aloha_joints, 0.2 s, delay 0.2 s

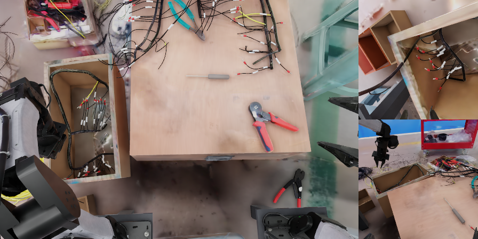R joints -22 76 79 -86 -74 -80, 255 -199 639, 40 88 -27, 91 -41 -1, 91. L joints 27 112 78 -73 -15 -48, 234 444 360, -36 11 -92, 89 -26 -38, 18. Camera 157 137 1096, 23 -7 -97, -3 -100 7
[0.476, 1.950, 1.370, -1.279, -0.262, -0.837, 0.20, -0.382, 1.319, 1.387, -1.498, -1.290, -1.402, 1.00]

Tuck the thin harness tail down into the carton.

[0.613, 2.249, 1.501, -1.406, -0.292, -1.271, 0.00, -0.382, 1.319, 1.387, -1.498, -1.290, -1.402, 1.00]
